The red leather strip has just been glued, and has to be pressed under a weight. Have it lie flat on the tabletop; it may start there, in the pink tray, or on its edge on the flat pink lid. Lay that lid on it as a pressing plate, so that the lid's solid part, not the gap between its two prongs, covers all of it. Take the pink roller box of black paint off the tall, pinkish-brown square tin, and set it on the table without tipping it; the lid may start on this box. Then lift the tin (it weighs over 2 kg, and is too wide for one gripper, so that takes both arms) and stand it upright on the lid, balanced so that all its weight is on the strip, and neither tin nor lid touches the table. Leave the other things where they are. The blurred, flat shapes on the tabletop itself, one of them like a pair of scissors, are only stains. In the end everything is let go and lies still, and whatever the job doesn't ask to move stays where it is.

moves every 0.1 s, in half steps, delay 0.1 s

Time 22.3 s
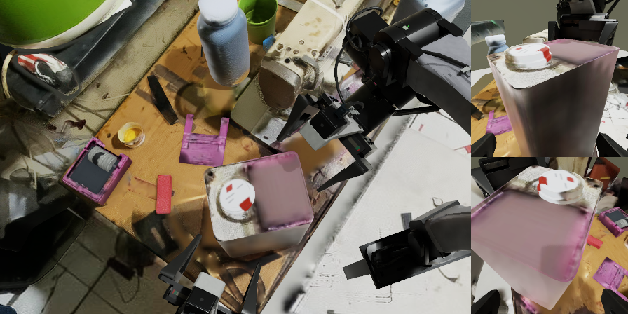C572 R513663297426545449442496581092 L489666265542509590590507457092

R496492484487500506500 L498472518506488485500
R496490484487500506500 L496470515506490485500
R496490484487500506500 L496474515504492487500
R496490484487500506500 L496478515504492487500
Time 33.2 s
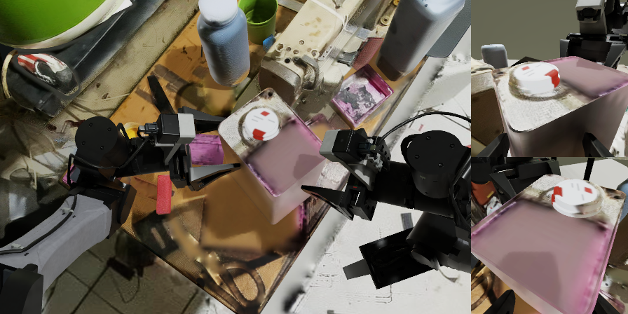C572 R517664296415543532535500594068 L490663303599503512512500401072

R507484505507520509510 L486508504
R507482511506512517512 L466508504496504501505
R509480523507506523505 L450508502496506501500
R506474530508492533500 L435510498494502503500
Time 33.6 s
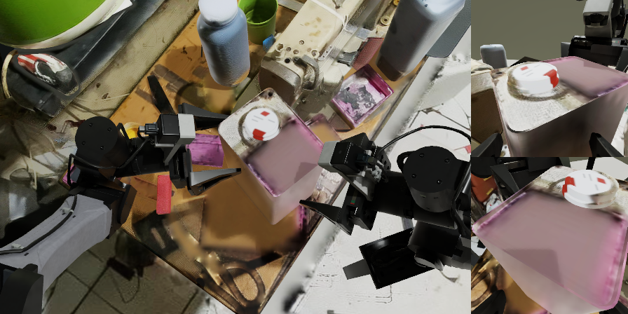C572 R518667294416544533537502593084 L487663304599503513513500401082

R498458529513476541500 L432512491490500503500
R488446518520460548500 L448520485483492508500
R478432505531446552500 L459530479475484511500
R476430499537438554505 L473544477466478516493
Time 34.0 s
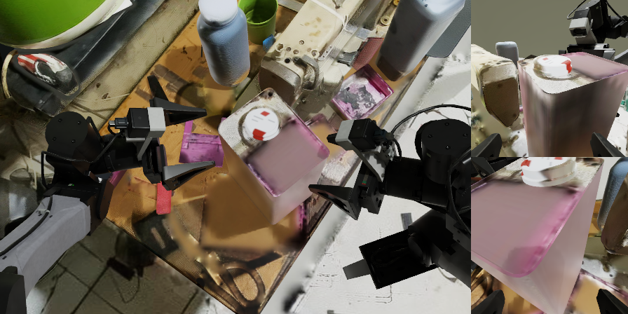C572 R521670300412537529536513592085 L479662305598505517517499401082

R480432501541440551505 L474558487458470521493
R486434504545444551500 L471568496455464526492
R493436505547448548500 L471574496453460528500
R497442506548458540500 L471576494451460530494
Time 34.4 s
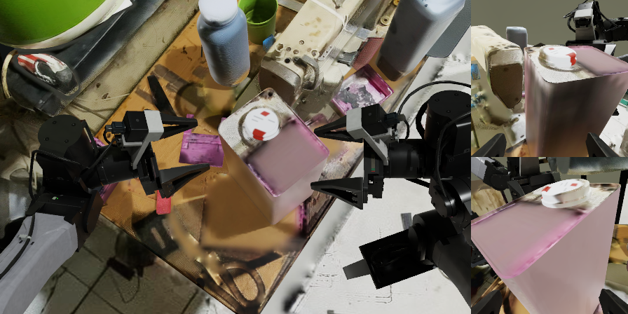C572 R518667301401516505509520598089 L476663304595515528530489405073

R501446506547468534500 L469574492451460530500
R502452504545482524500 L468572488454460532495
R505458505540492515500 L468566488456462532500
R505460507536500510500 L466558488458462532494
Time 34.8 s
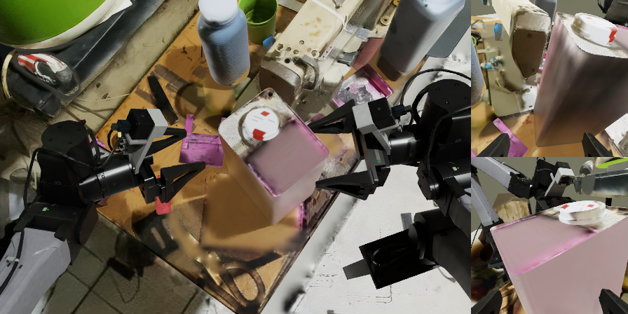C572 R518664300401500488488512599089 L472671304583537542552477418066

R504468512529504506500 L464550490458462532500
R502472516527508505500 L465542492460460531494
R502474518525508505500 L463538491459460529500
R502476518523510505500 L460538487459458529495
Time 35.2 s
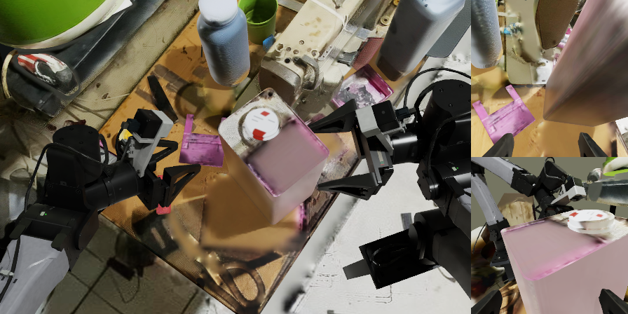C572 R518663299401500486486509599089 L469676303570554547567475430059

R502476518523510503500 L458538485459458529500
R502480518521510503500 L458536483461458529500
R502484516521510503500 L458534483461458529500
R502484516521510503500 L457534481461456529500
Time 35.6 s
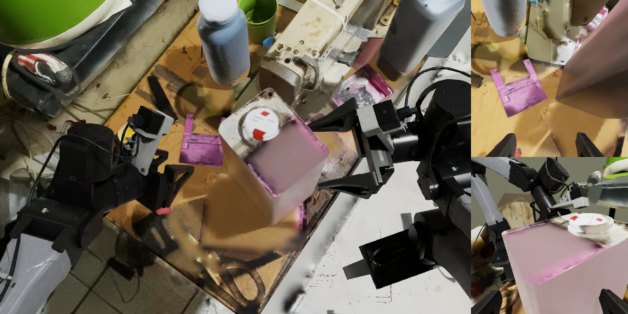C572 R518662300401499486486508599089 L465680302550573547583476449055

R502484516521510503500 L455538480462456531500
R502484516519510504500 L455546478460456531500
R502486516518510502500 L453554476456456534500
R502486516518510502500 L451554476456456534500
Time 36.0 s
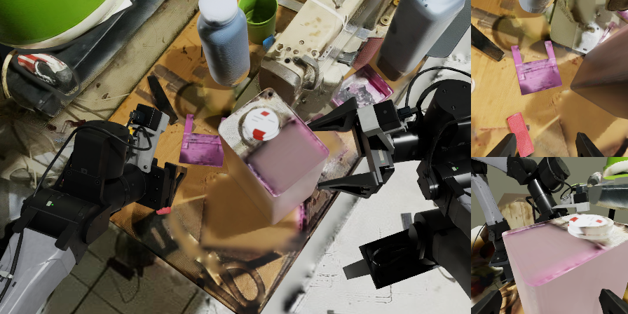C572 R518662300401499486486507599089 L462682301534583544592481465055

R502486516518510502500 L450550474458456534500
R502484516519510504500 L452548472462458531500
R502482518521510503500 L456544471465462529500
R502482518521510503500 L464536472471468524500
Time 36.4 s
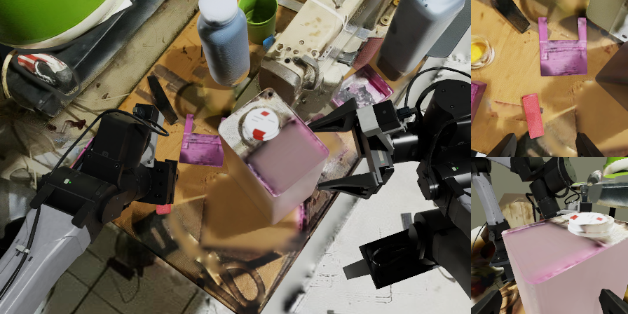C572 R518662300401499486486508599089 L457687300513594533599491486055

R502484516521510503500 L471534478478476519500
R502484516521510503500 L477532481482482514500
R502484516521510503500 L480534482483486512500
R502486516518510502500 L482532486485488510500
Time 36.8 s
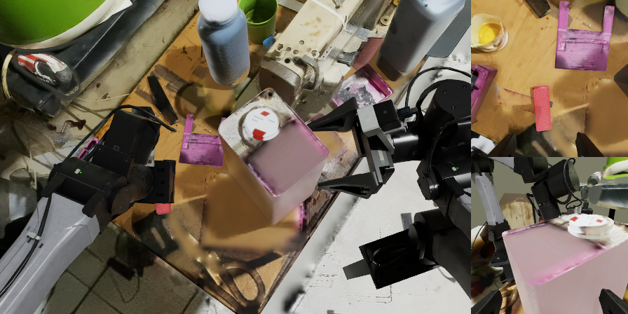C572 R518662300401499486486507599089 L455690299505596529600496494055

R502486516518510502500 L486532486487490510500
R502486516516510502500 L486532488489492507500
R502486518516510502500 L488530487491492507500
R502486518516510502500 L488530485489494507500
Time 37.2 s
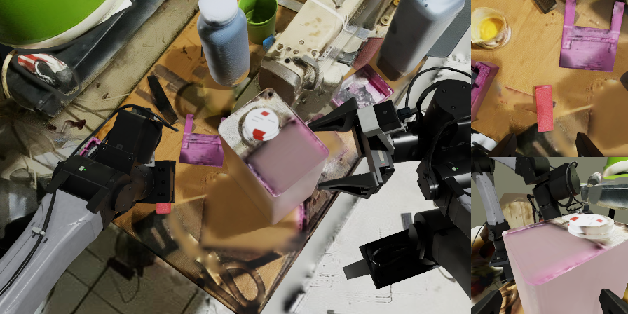C572 R518662300401499486486507599089 L454691299504596528600497496055

R502486516516510502500 L488530483489494507500
R502486516516510502500 L488530483489494507500
R502486516516510502500 L488530483489494507500
R502486516516510502500 L488530483489494507500
R502486516516510502500 L488530483489494507500
R502486516516510502500 L488530483489496507500
R502486516516510502500 L490526483489496505500
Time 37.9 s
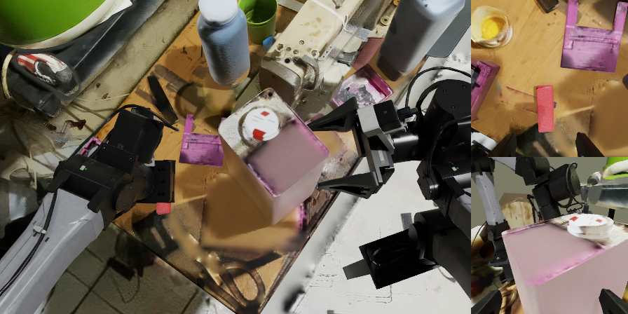C572 R518662300401499486486507599089 L454692299502596527600498497055

R502488518516510502500 L492520485491498505500
R502488518516510502500 L492514487494498503500
R502486516516510502500 L493512489494498503500
R502486516516508502500 L493512489494498503500
R502486516516508502500 L495510489494498503500
R502486516516508502500 L493510489494498503500
R502484514516508502500 L495510489494498503500
R502484514516508502500 L495510491494498503500
R502484514516508502500 L495510491
R502486514516508502500 L495510491
R502486516516508502500 L495510491
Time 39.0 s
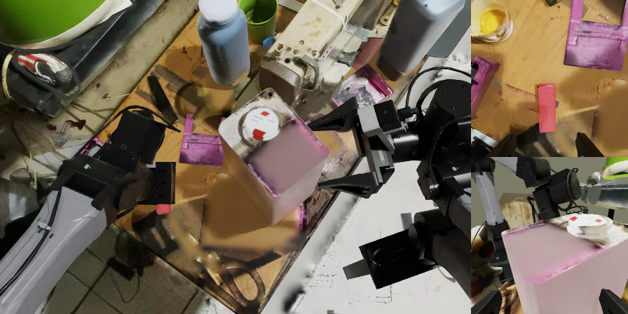C572 R518662300401499486486507599089 L454693298502597525600499498055

R502486514514508502500 L495510491
R502486514514508502500 L495510493
R502486512514508502500 L495510491
R500486512514508502500 L495508493
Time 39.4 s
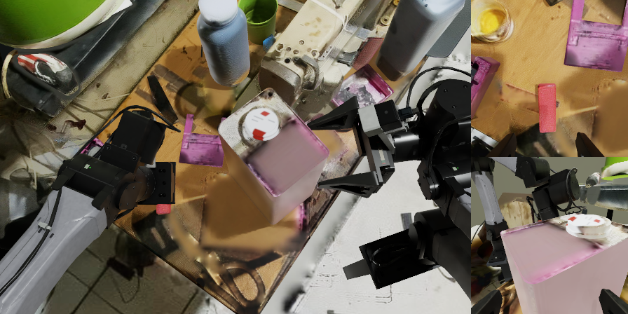C572 R518662300401499487487506599089 L454693298502597525600499498055

R500486512514508502500 L495508491
R500488512512508502500 L495508491
R500490512512508500500 L495508493
R500492512512508500500 L495508493
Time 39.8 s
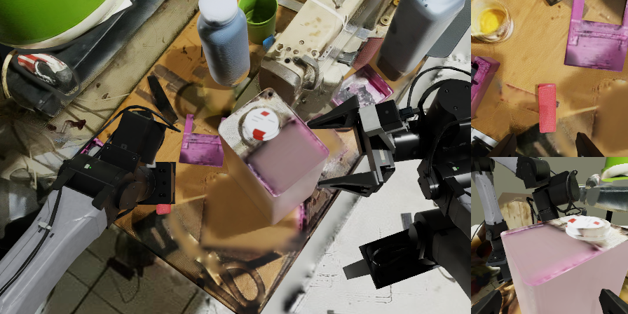C572 R518661300401499487487505599089 L454693298502597525600499498055

R500492512510508501500 L495508493
R500490512510508501500 L495508491
R500490514510508501500 L495508493
R500490514510508501500 L495516491
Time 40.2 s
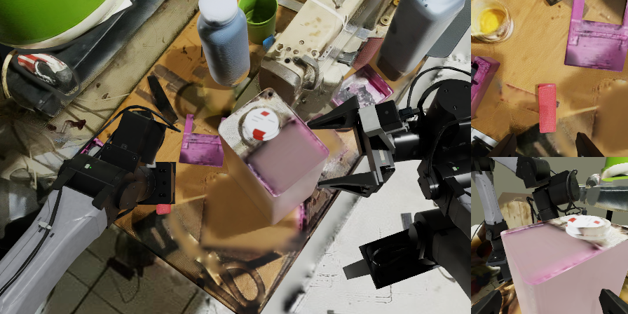C572 R518662300401499487487505599089 L454693298501597525600499498055

R500490514510508501500 L497524490
R500490512512508500500 L497540490
R500490512512508500500 L501552494
R500490512510506501500 L504558501
R500490512508506501500 L505552509506498497500
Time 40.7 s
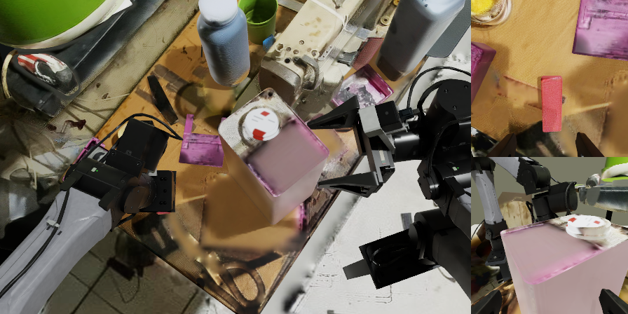C572 R518662300401499487487504599089 L452701294499598519600501498055

R500488512508506501500 L506536515508498497500
R501488510510506501500 L507528519510498497500
R501488510510506501500 L508524519510498497500
R500488512508506501500 L506526515508498497500
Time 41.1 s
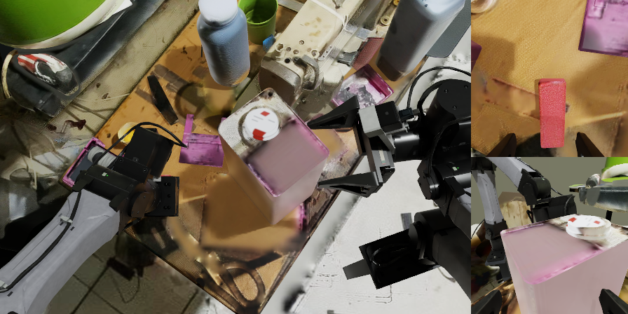C572 R518662300401499487487504599089 L453706295499598520600501499055

R500488512508506501500 L506522513506500497500
R500488512508506501500 L506518513506500497500
R499486510510506501500 L505518511506500497500
R499486510510506501500 L503518510
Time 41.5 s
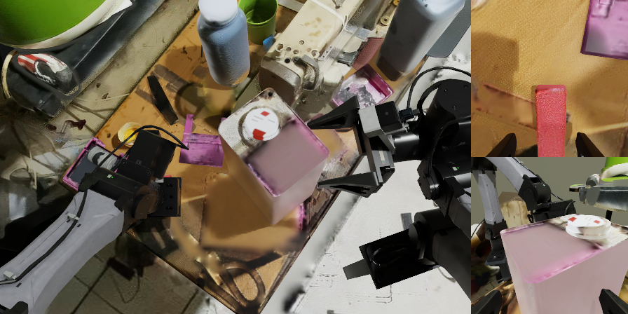C572 R518662300401499487487504599089 L453710295499598521600501499055

R500488512510506501500 L503516508
R500488512508506501500 L503514510
R500488512508506501500 L503510510
R499486510510506501500 L503508508
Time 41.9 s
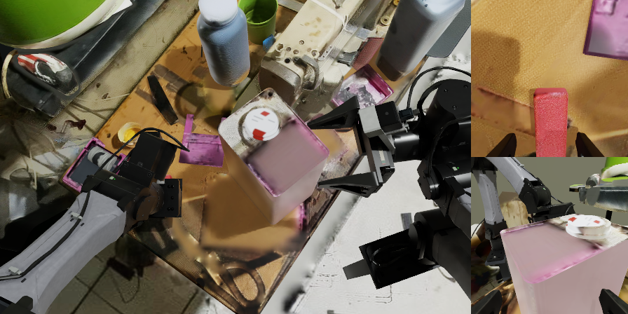C572 R518662300401499487487504599089 L453712295500598521600501499055

R499486510510506501500 L503504508
R499488510508506501500 L503504508
R500488512508506501500 L503504506
R500488512508506501500 L503504506
R499488510510506501500 L503504506
R499486510510506501500 L503504506
R499488510508506501500 L503504506
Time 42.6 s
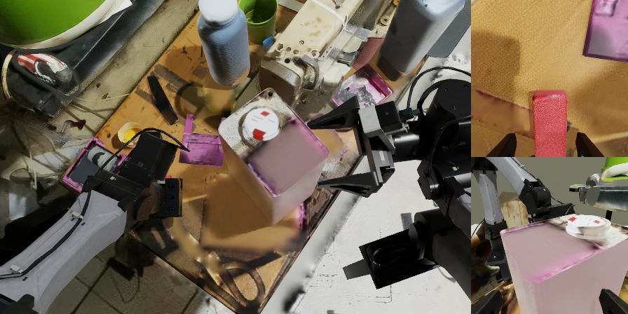C572 R518662300401499487487504599089 L453712296500598522600500499055

R500488512508506501500 L503502506
R500488512508506501500 L501502504
R499488510510506501500
R499486510510506501500
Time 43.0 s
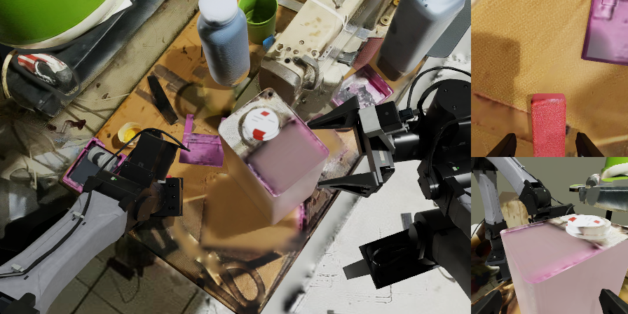C572 R518662300401499487487504599089 L453712296500597523600500499055

R499488510508506501500
R500488512508506501500
R500488512508506501500
R499488510508506501500
R499486510510506501500
R499488510510506501500
R500488512508506501500
R500488512508506501500
R499488510508506501500
R499486510510506501500
R499488510510506501500
R500488512508506501500
R500488512508506501500
R499488510508506501500
R499486510510506501500 L502500500500500500464
R499488510510506501500 L502500500500500500464
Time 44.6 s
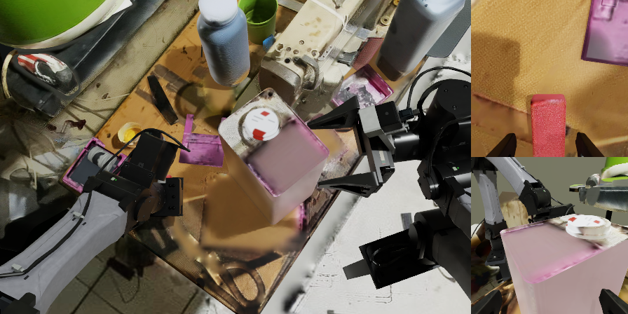C572 R518662300401499487487504599089 L453712296500597523600500499047

R500488512508506501500 L500500500500500500481
R500488512508506501500 L500500500500500500494
R499488510508506501500 L500500500500500500494
R499486510510506501500 L500500500500500500494
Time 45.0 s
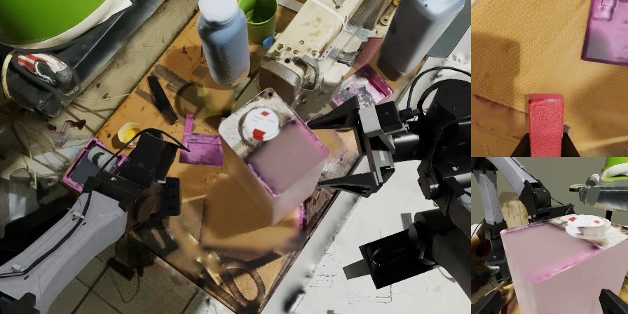C572 R518662300401499487487504599089 L453712296500597523600500499025

R499488510510506501500 L500500500500500500504
R499488510508506501500
R500488512508506501500 L500494500
R500488512508506501500 L500490500
R499488510508506501500 L500476500
R499486510510506501500 L500462500
R499488510510506501500 L504442499
R500488512508506501500 L506422499
R500488512508506501500 L524418481504496499500
R499488510508506501500 L539426459504492499500
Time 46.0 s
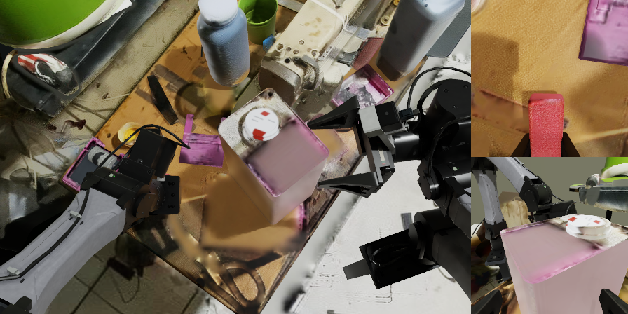C572 R518662300401499487487504599089 L454709296500598522600500499025

R499486510510506501500 L548450435502490500500
R499488510510506501500 L545468428500484502500
R500488512508506501500 L537482429500480502500
R500488512508506501500 L530496422501478504500
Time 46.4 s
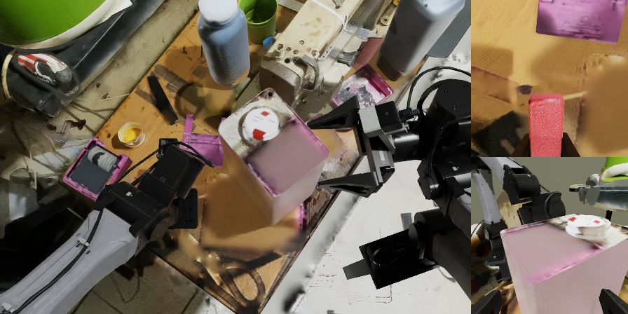C572 R518662300401499487487504599089 L465703287501597523600499500025

R500488512508506501500 L525502424501478504500
R499486510510506501500 L520500435502478502500
R501486510510506501500 L507492461502480502500
R501488510508506501500 L500498472504482501500
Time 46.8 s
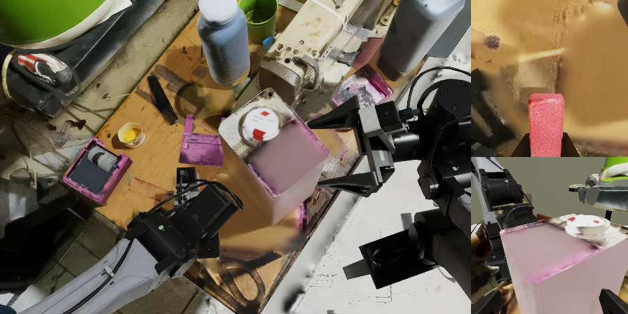C572 R518662300401499487487504599089 L471706277499598522600500504025

R499488510508504501500 L499502476504486501500
R499488508508504501500 L501506474504490501500
R499488508508504501500 L500506488504492499500
R499488508508504501500 L498506498506492499500
